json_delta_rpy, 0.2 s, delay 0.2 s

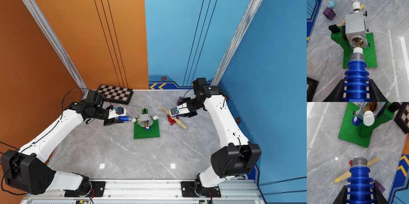R 341 -204 234, 23 48 -85, 85 32 41, 40. L 315 123 208, 21 -69 -70, -97 -3 -26, 39. Camera -54 -64 796, 64 1 -77, 0 -100 -1

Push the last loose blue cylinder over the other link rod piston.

{"right": {"grip": 0.00}, "left": {"position": {"x": 0.3, "y": -1.4, "z": -0.8}, "rotation": {"roll": 0.2, "pitch": 0.0, "yaw": -0.1}, "grip": 0.00}}
